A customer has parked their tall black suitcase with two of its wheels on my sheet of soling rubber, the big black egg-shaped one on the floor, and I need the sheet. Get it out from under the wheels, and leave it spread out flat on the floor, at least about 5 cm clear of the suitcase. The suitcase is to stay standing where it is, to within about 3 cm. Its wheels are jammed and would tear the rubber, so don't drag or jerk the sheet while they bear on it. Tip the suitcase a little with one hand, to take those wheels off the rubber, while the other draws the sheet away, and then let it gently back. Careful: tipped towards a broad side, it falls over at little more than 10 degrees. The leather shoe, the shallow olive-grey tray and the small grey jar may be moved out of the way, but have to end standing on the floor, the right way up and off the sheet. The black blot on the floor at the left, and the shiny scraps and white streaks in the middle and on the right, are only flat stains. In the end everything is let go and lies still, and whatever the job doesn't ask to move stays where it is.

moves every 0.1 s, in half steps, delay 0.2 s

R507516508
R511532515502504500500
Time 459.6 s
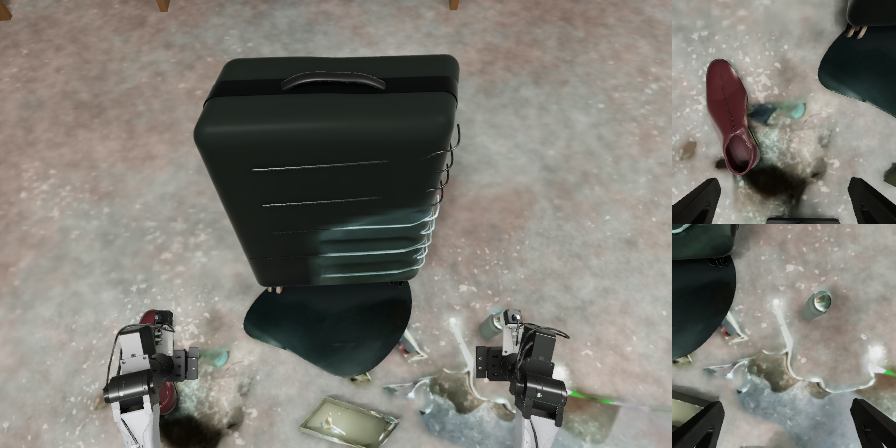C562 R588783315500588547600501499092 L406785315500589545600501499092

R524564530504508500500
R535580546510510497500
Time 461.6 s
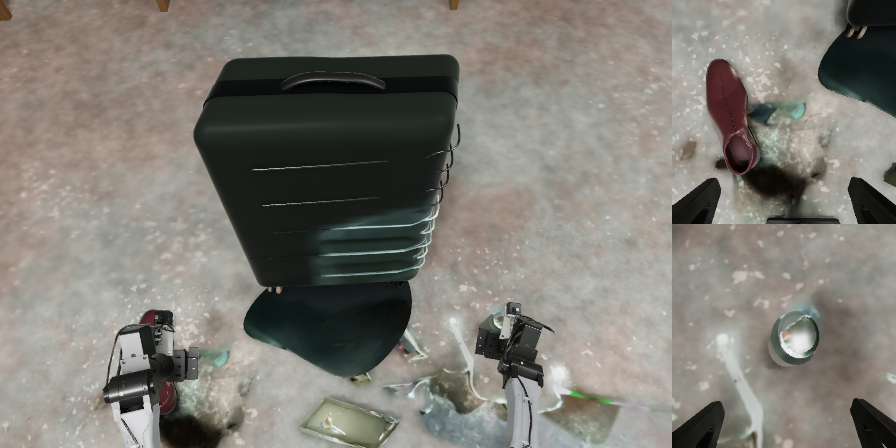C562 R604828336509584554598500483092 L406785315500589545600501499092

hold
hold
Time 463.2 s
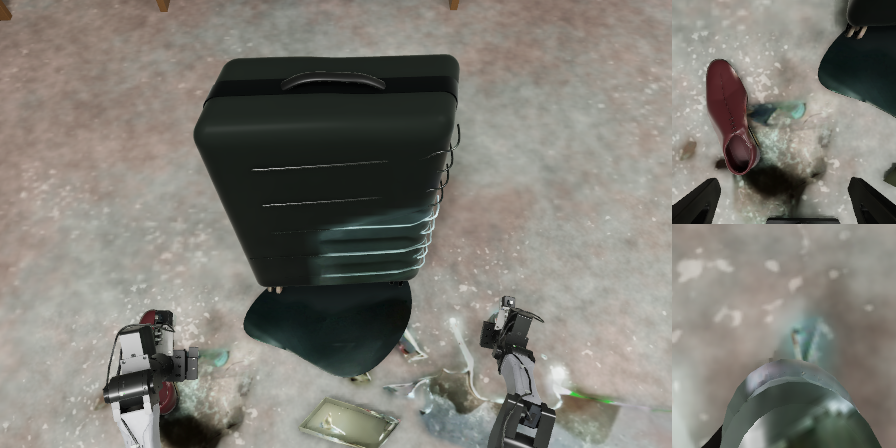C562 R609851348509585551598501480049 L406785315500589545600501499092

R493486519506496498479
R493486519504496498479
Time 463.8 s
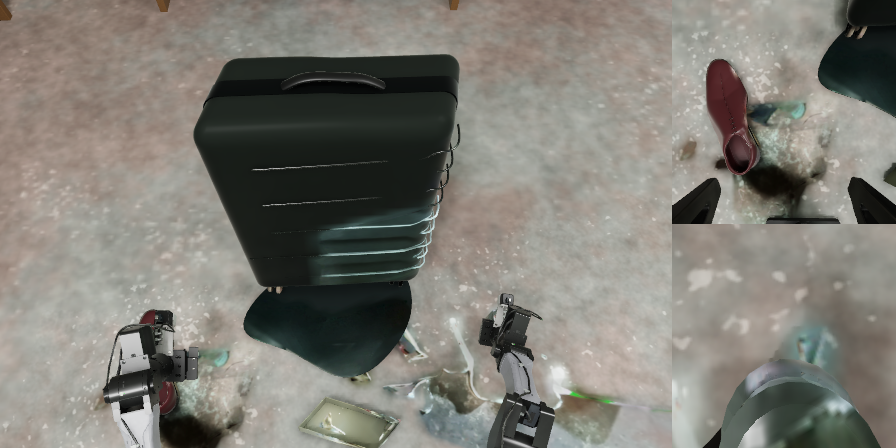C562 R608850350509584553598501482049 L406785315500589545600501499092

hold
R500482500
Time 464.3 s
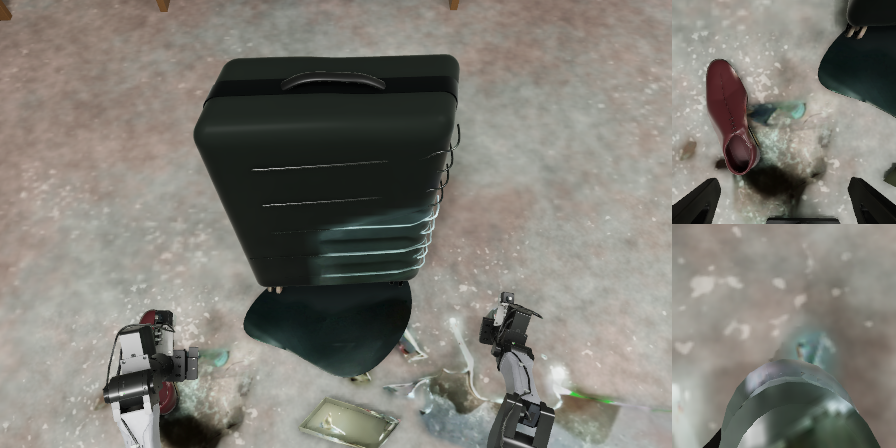C562 R608848351510584554598500482049 L406785316500589545600501499092

R516422559
R524454587494500502490
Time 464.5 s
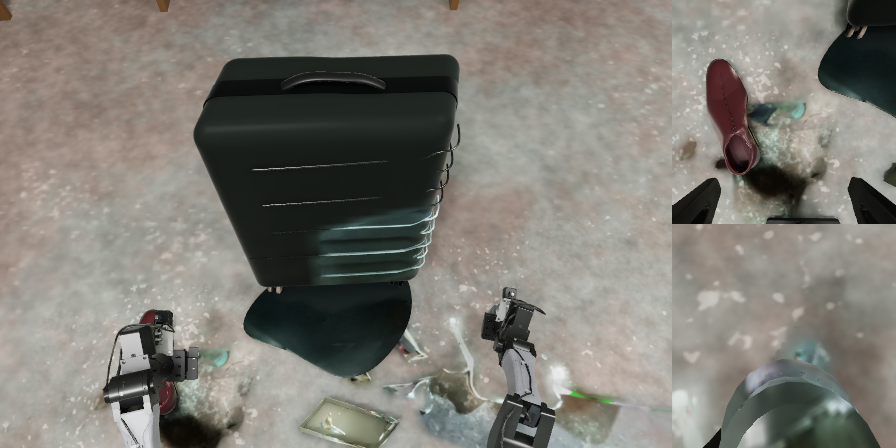C562 R610841355510583555598500482049 L406785316500589545600501499092

R529506604488500505490
R529544602482500507490
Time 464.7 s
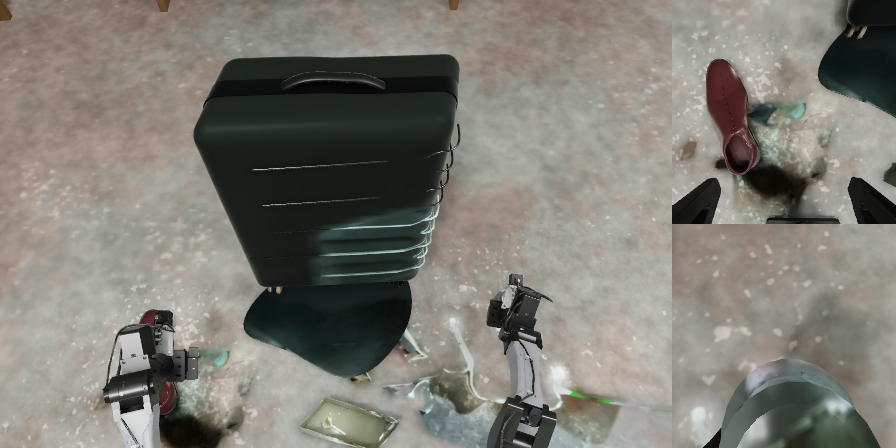C562 R613830365512579560598499482049 L406785316500589545600501499092

R529550598480502507490
R529536602484502505490
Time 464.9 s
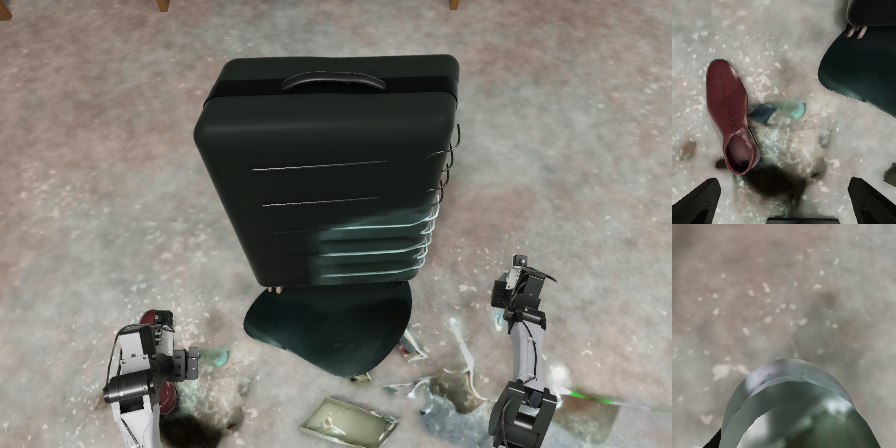C562 R616833377511580559598499482049 L406785316500589545600501499092

R519550575488502505490
R509578539488502505490
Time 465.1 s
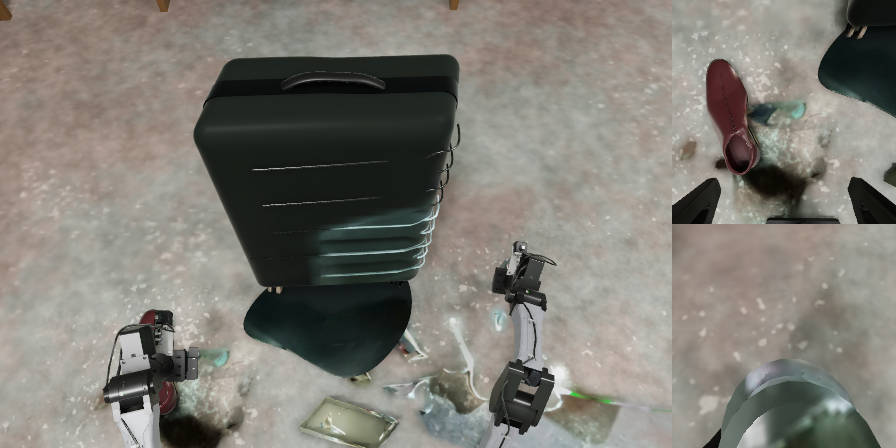C562 R620835388511581558598499482049 L406785316500589545600501499092

R498596498482502507490
R497592490484502507490
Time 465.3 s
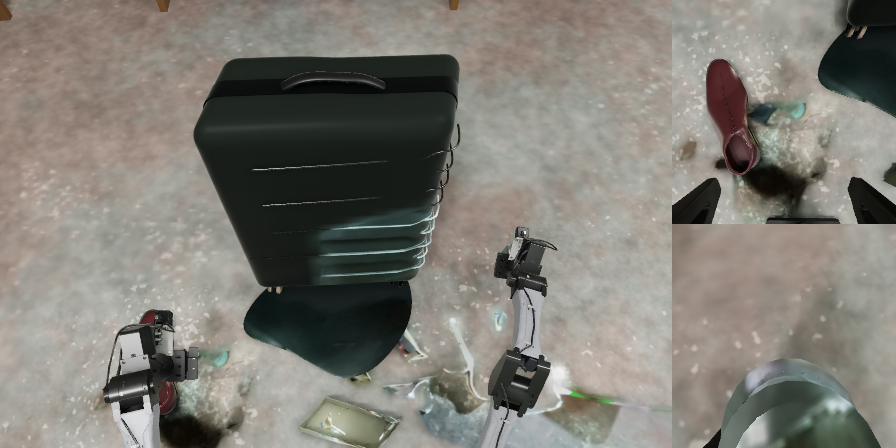C562 R622838394511580559598499483049 L406785316500589545600501499092

R497562492492502505490
R500538496
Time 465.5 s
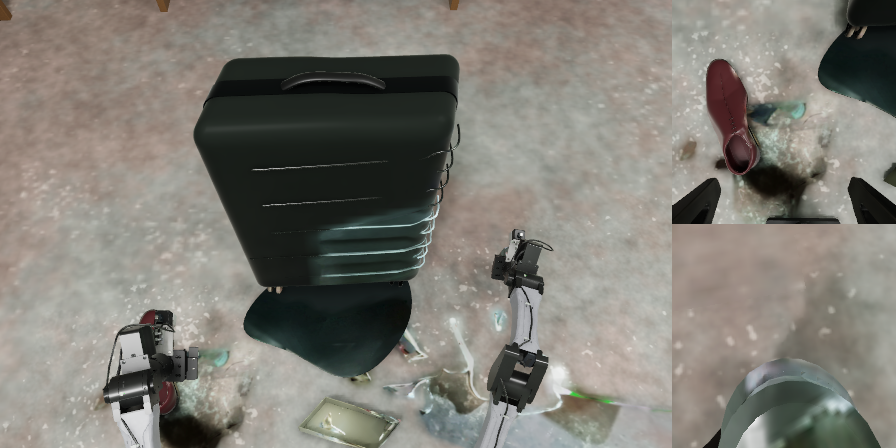C562 R621846394510583554598500483049 L406785316500589545600501499092

R500526496
R500524494
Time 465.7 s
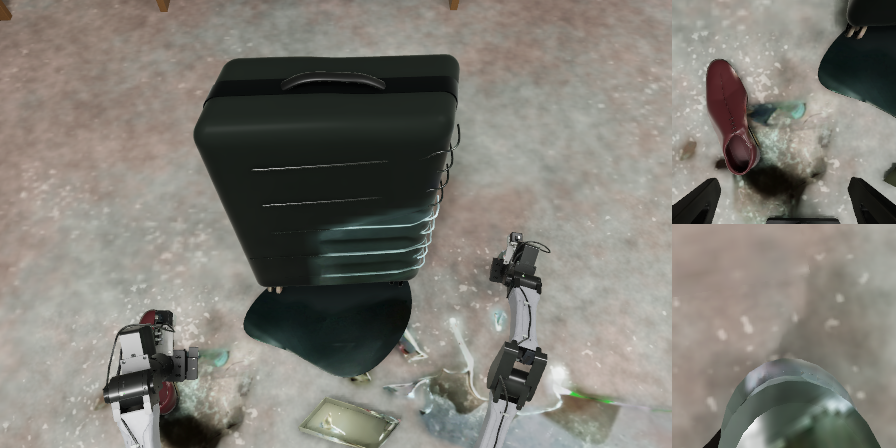C562 R621848394510584554598500483049 L406785316500589545600501499092

R497524492
R497524492
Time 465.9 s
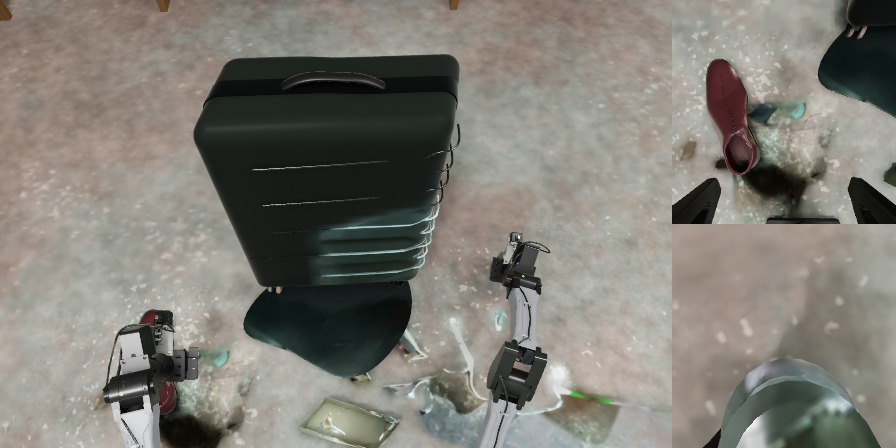C562 R621848394510583555598499483049 L406785316500589545600501499092

R497524490
R497524490496502504490
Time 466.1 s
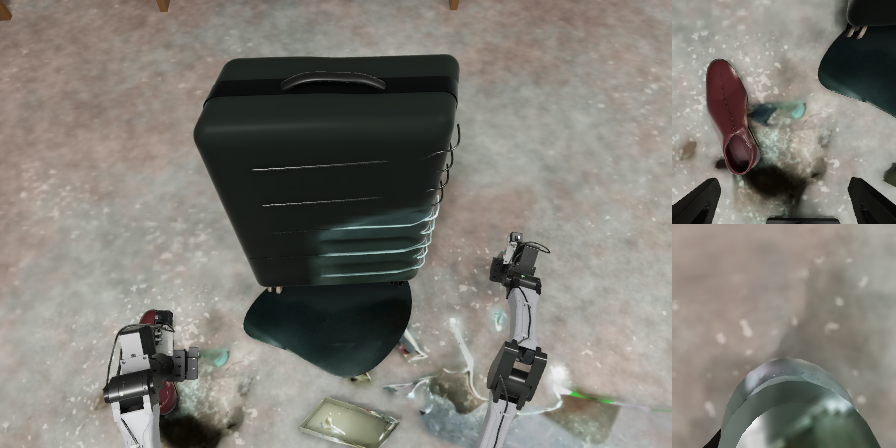C562 R621848394510583555598499483049 L406785316500589545600501499092

R497520490
R500510496
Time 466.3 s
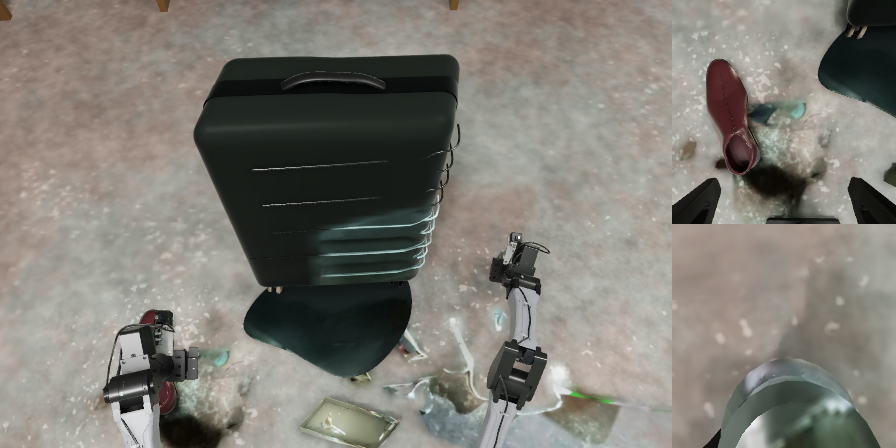C562 R621850394510584554598500482049 L406785316500589545600501499092

R500504498
hold
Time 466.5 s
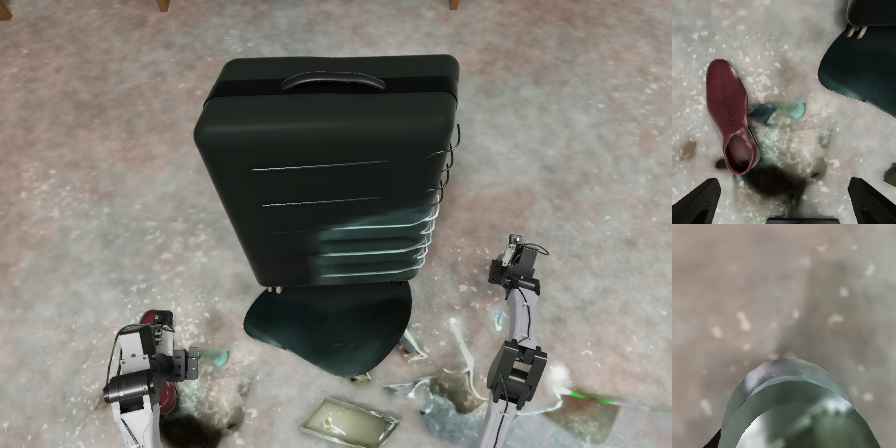C562 R621851393510584553598500482049 L406785316500589545600501499092

hold
hold
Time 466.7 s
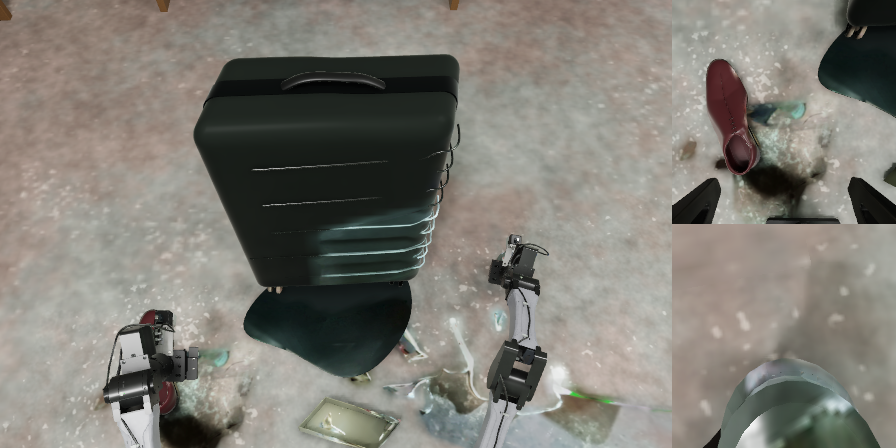C562 R621851393510584554598500482049 L406785316500589545600501499092

hold
hold
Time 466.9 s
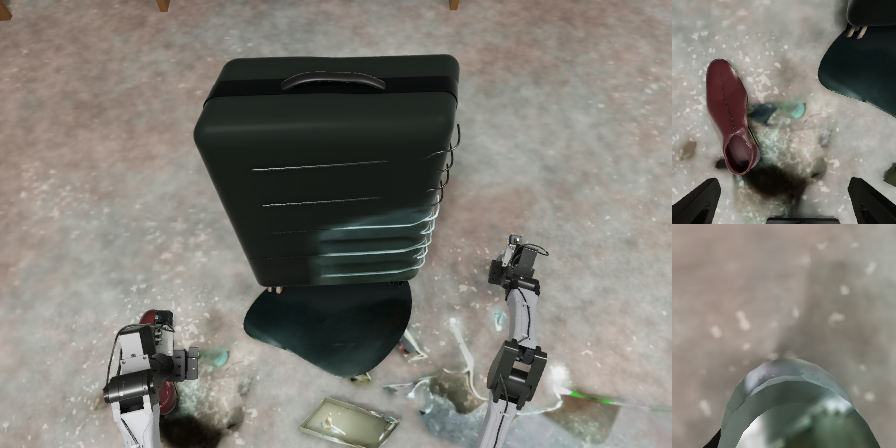C562 R621851393510584553598500482049 L406785316500589545600501499092

R502500500498500500538 L513494507506502500500
R500500500500500500538 L525486514512502497500
R500500500500500500526 L546474525524504496489
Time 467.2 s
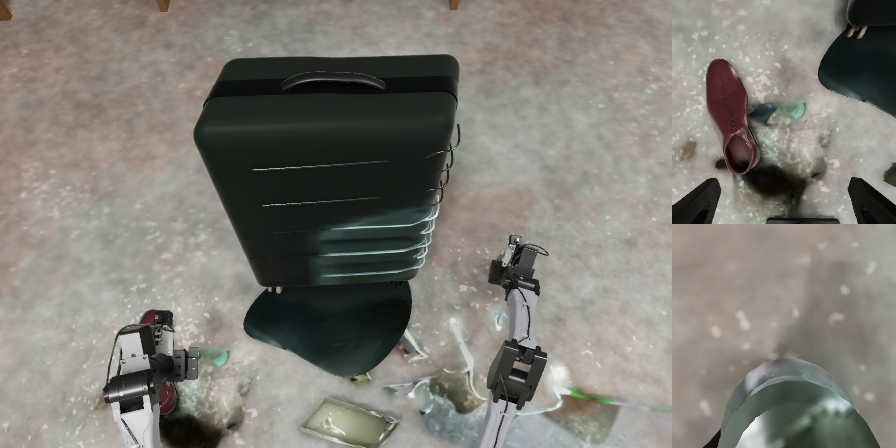C562 R621851393510584553598500482058 L406785316500589545600501499092

L565460534536504493489
R499484492 L579446543548502493484
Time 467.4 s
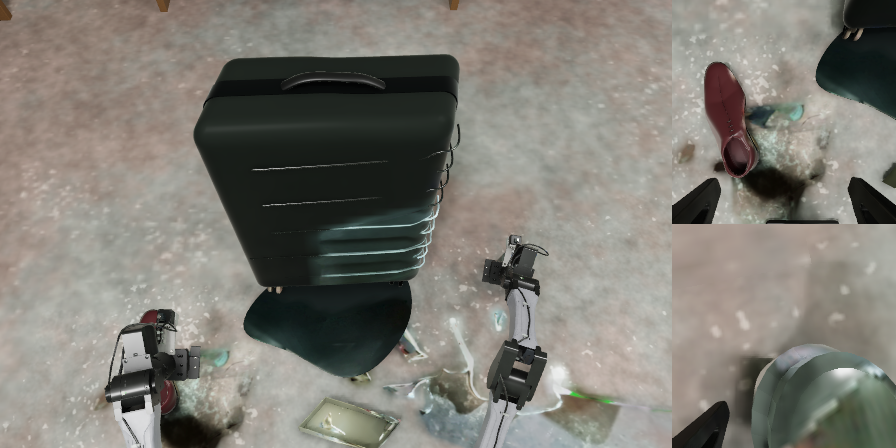C562 R621851393510584554598500482085 L409785317502588547600500496087

R497466482 L584432552555500490490
R493430464 L587426562559498490485
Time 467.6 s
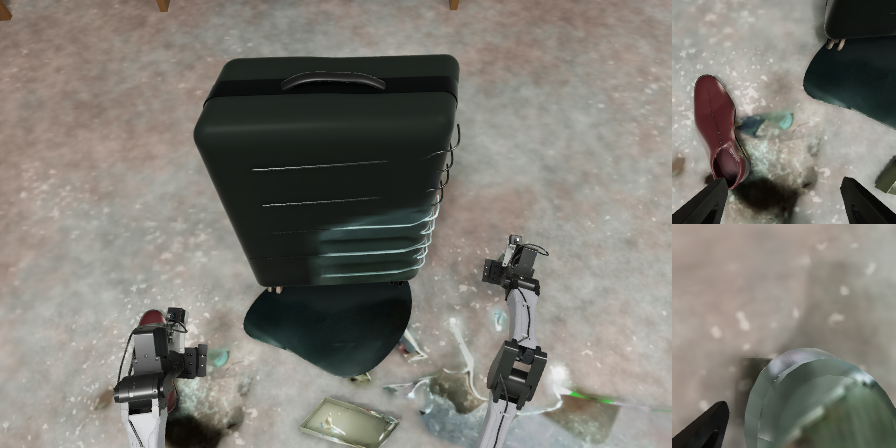C562 R621851393510584554598500482085 L416783319506584555600499491076

R488392449 L587422570563496488490
R483338435 L589418574565494487484
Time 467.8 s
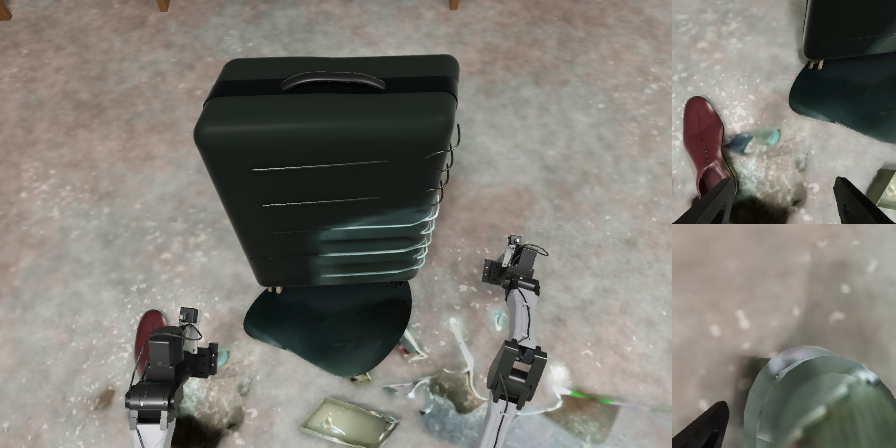C562 R621853392509585552598501482085 L425780323510576564599498487067

R483300429506500498500 L587410574567494485489
R450326419500504500500 L585402574571494483485
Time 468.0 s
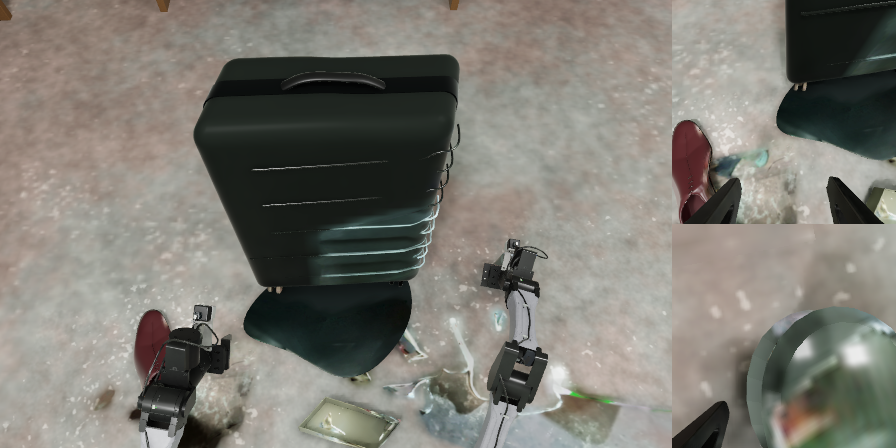C562 R619847388509586550598501482085 L434777327513568572599498484057

R417378406490510503500 L583396574573494481490
R383454400476518508490 L585392572575494481485
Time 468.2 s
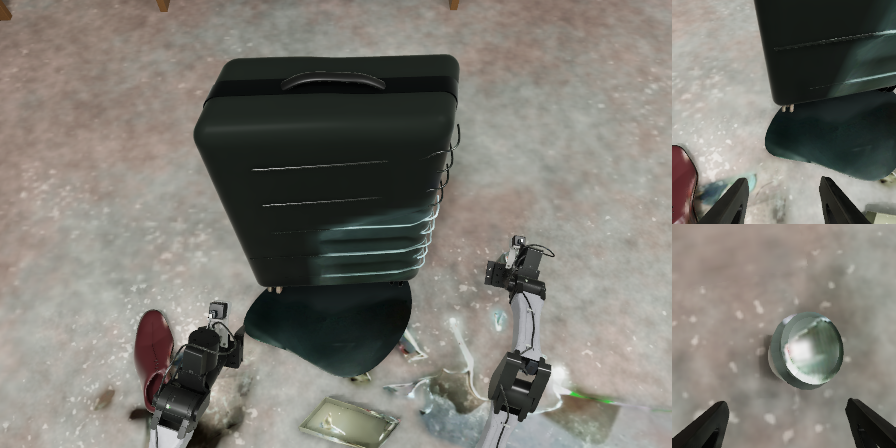C562 R618831384510583554598501481085 L442774332517558580598498481047

R355504404469520510490 L589386572575494479489
R351522410469524510489 L591390574573496479484
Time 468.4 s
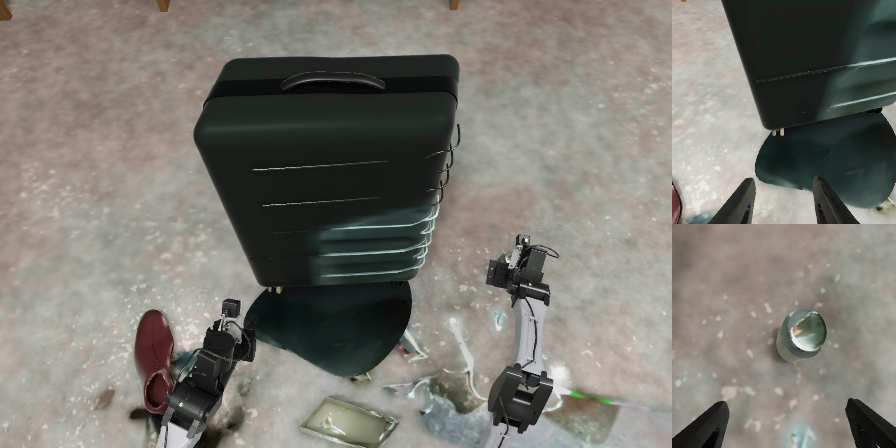C562 R611825378510585552598502478081 L450769336520545587598499478037

R363520409470530508494 L593394574573498479489
R377506410474534506491 L589394572571498481485
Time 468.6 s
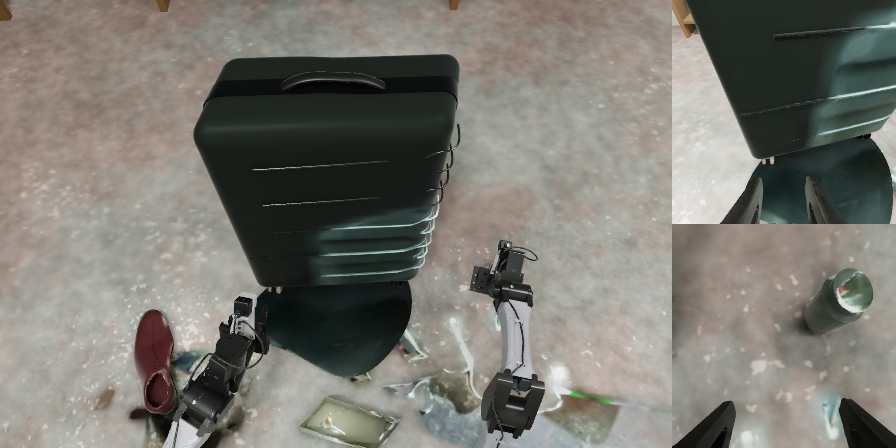C562 R596830373507590544597504477073 L459764341523530593597498477027

R382496414478536504493 L591388568571500481490
R382494414478536504491 L585386570567500481490
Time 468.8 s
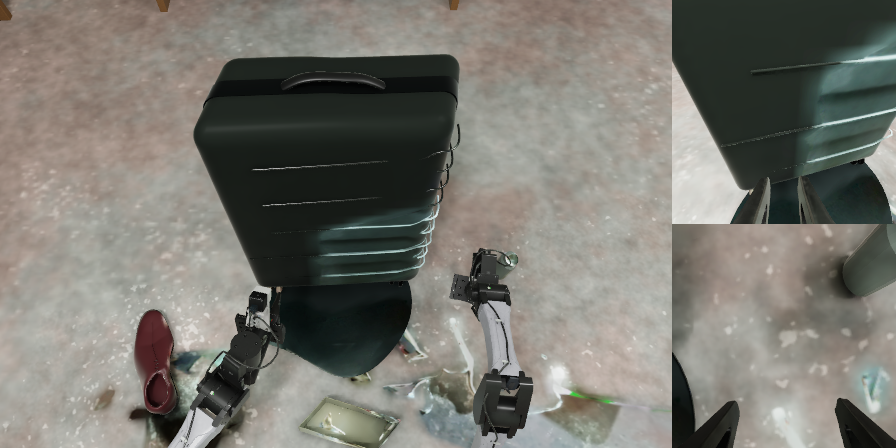C562 R584834368507593536596504471067 L468761347525517595597499475017

R381498410476536504494 L579382571565500481495
R383506408474536504491 L565372574559500482500
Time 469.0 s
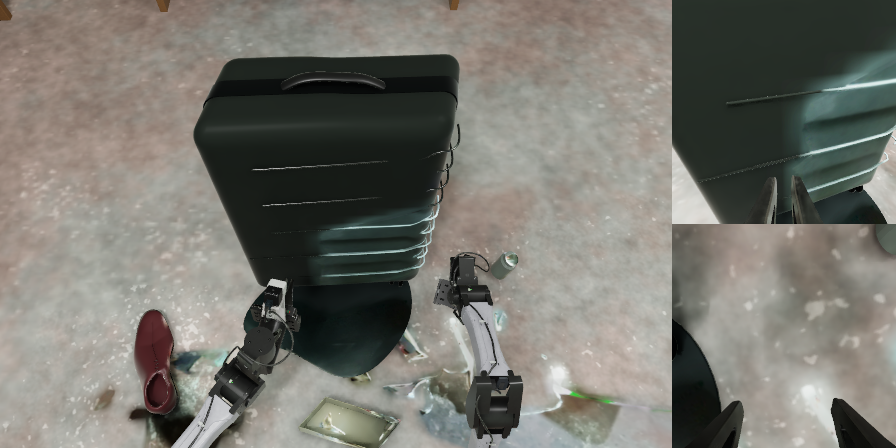C562 R572836364507595531594504465061 L476759354527505596596501473008

R385514406472536502494 L557366572555500480500
R406532412476530500495 L541376567545502483495
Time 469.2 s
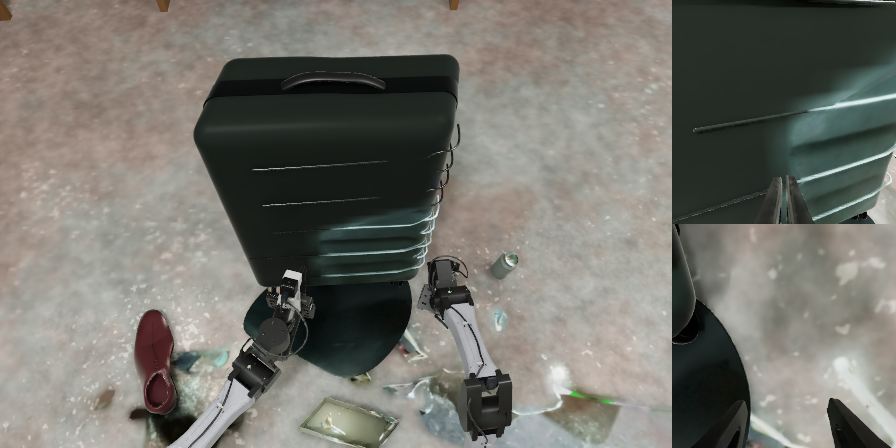C562 R560837360506596526591505460056 L483756362528495596596502472005

R424552419478526498500 L531396564533502488495
R457560435481520493500 L518424553524502492500
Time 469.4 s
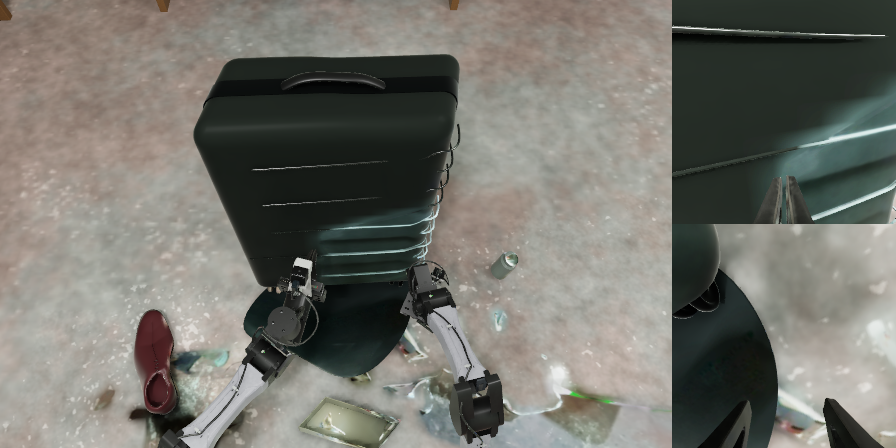C562 R549838355505597522589506454053 L488749368527484595596501473000

R480560449485516493500 L509442543516502495500
R496536468491510493500 L506462524512502497500
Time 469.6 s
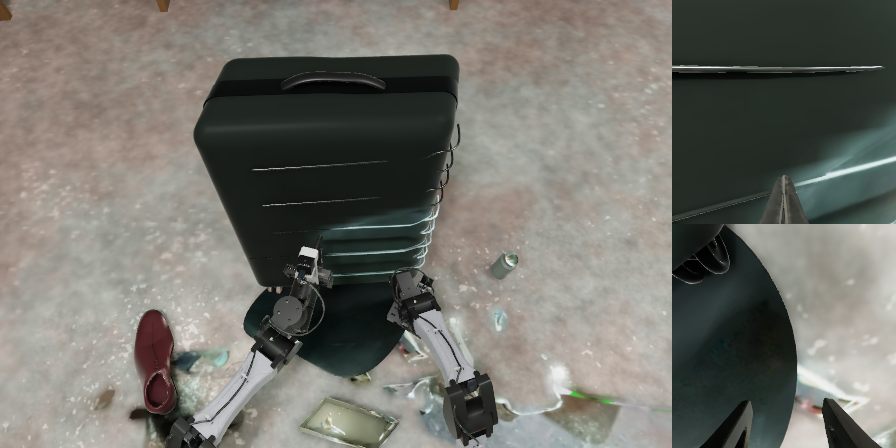C562 R543842350505598517587504451051 L490744374527479594596501473000

R505516484495508492500 L503470512508502497500
R507504489497504492500 L502478504506502500500
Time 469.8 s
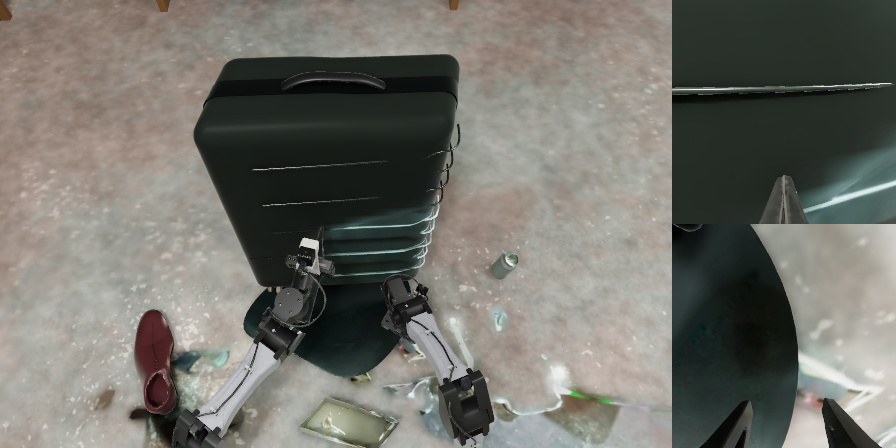C562 R542846347506599515585503448051 L491742376526477594596500473000

R509504487495502492500 L502478504506502500500
R509504485495500492500 L502480504506502500500
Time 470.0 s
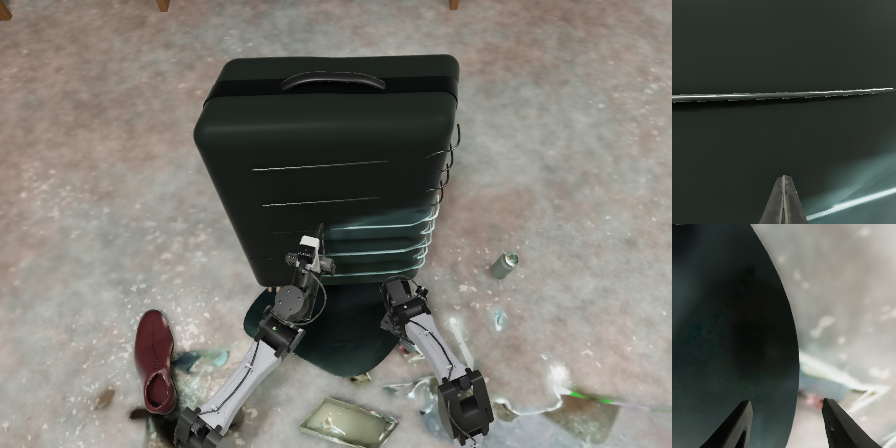C562 R542846348505599515584504446051 L491741376526476594596500473000

R511504485495500492500 L502482504506502500500
R509504485495500492500 L500488504
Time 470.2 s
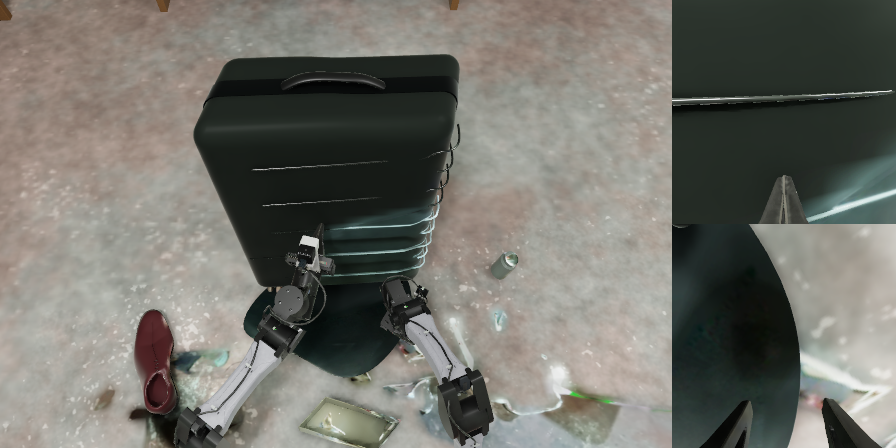C562 R542846348506599516584504446051 L491741376526476593596500473000

R509504485496500494500 L498492502
R507504487496500494500 L498494502
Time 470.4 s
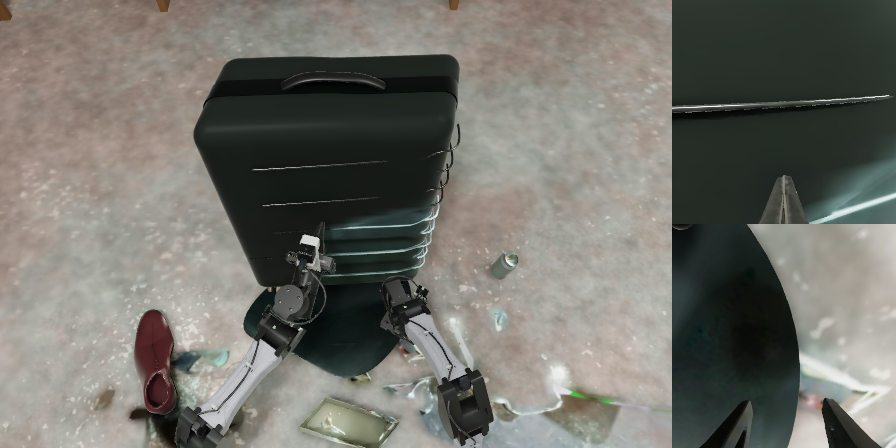C562 R542846348507598516584503446051 L491740376527475593596501472000

R505502490 L500494500
R503500492 L500494500
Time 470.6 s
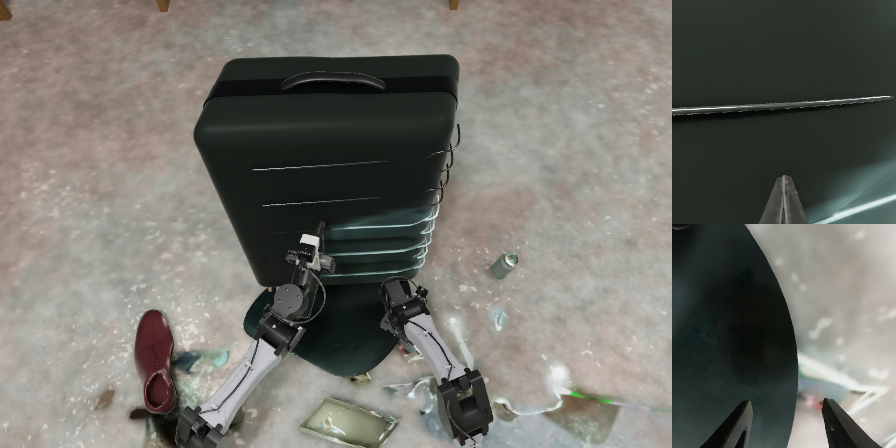C562 R542847347508598516584502446051 L491740377527475593596501472000

R504500494 L500494498
R502500496 L500496498
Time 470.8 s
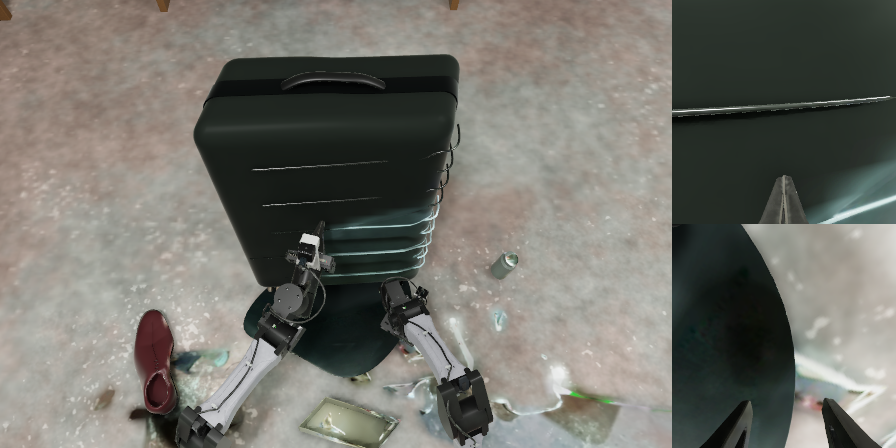C562 R543847347509598515584501446051 L491740377527475593596501472000

hold
hold
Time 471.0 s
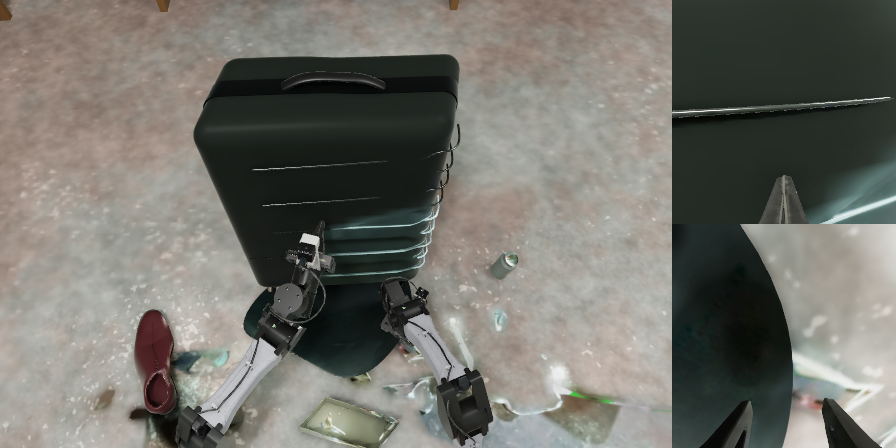C562 R543847346509599514584500446051 L491739377527474593596501472000

hold
hold
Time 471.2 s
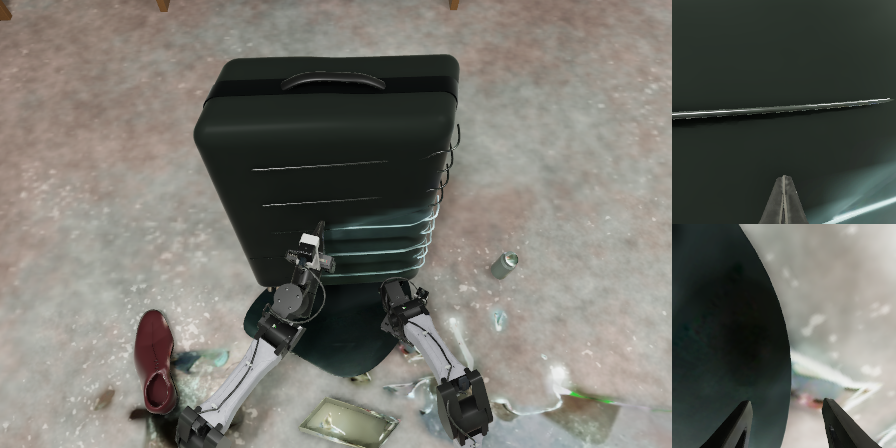C562 R543847346509599514584500446051 L491739377527474593596501472000

hold
hold
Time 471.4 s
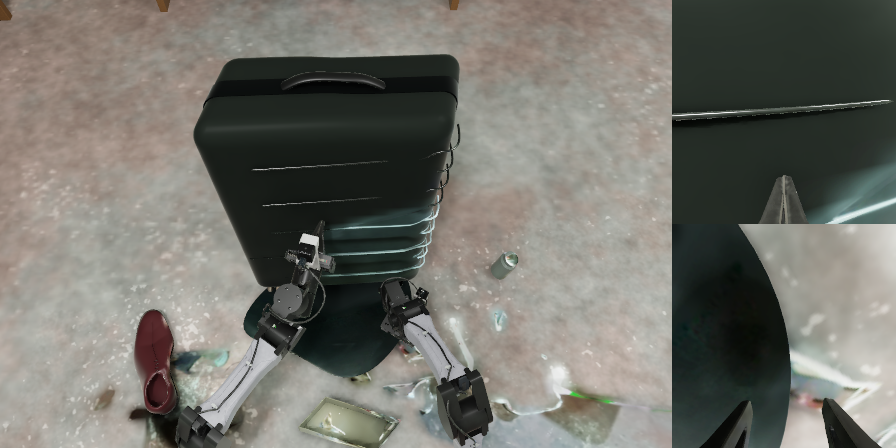C562 R543847346509599514584499446051 L491739377527473593596501472000

R498514502 L496506504
R498530502 L491510511
R498538502 L487514515
R498540504 L483522521
R497532510 L484530523
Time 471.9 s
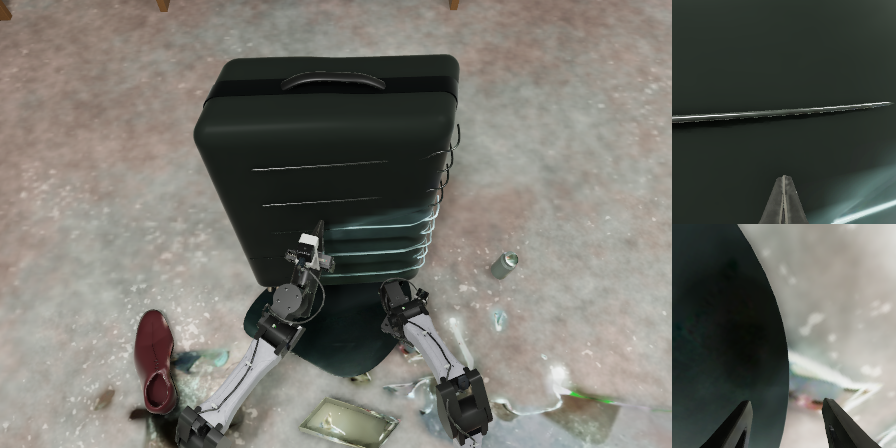C562 R543850345510599512584498446051 L490738377527473592596501472000

R495524514506500504500 L488536525
R493522517508500503500 L490542525494502500500
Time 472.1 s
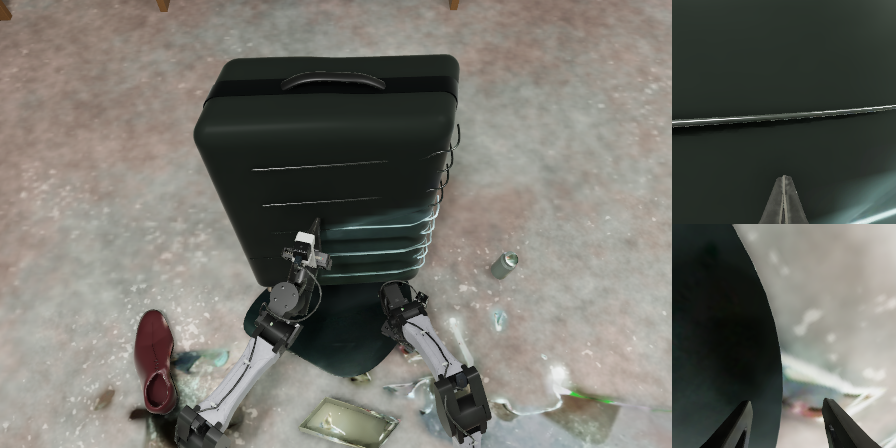C562 R544853344511599510584496446051 L488738379526471592596501473000

R495522514506500504500 L490548525494504502500
R495524510506500504500 L492550529492504503500
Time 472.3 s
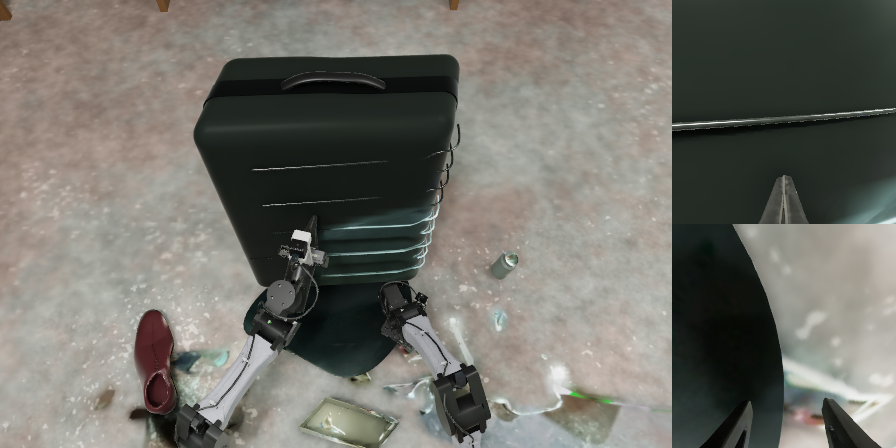C562 R543854345510599511584497446051 L486738380525471592596501474000

R495524512506500504500 L492548531492504501500
R497518510506500504460 L495540536492502501500
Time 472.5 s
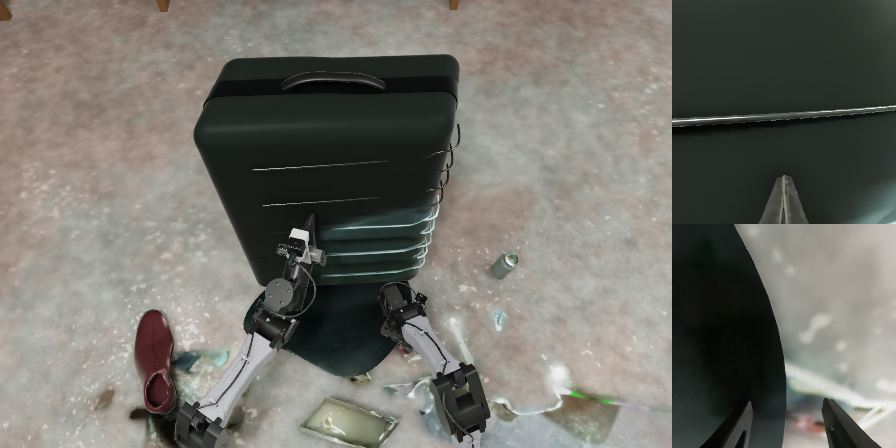C562 R543855345510599511584497446051 L485739381526470592596501473000

R497518508504500504460 L497534544492502501500
R504516504502500500468 L498528550490500501500
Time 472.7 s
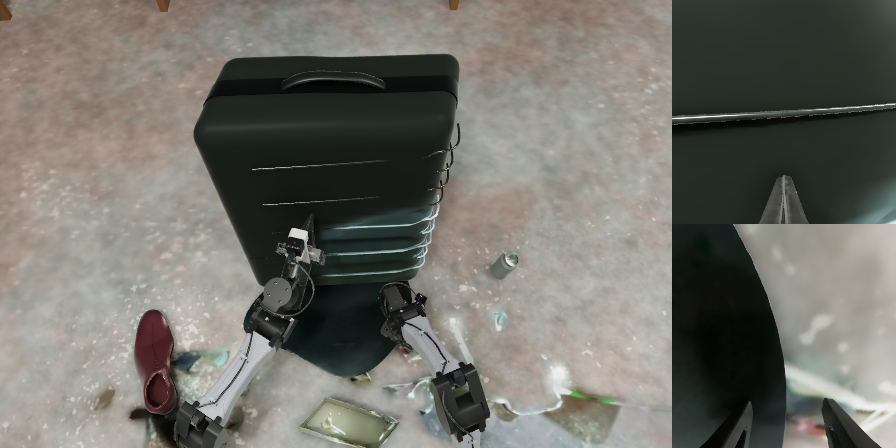C562 R542855346509599514584500446032 L485739382527469591596501472000

R504516498498500500486 L498526554488500503500
R502512500500498502491 L499528546486500503500
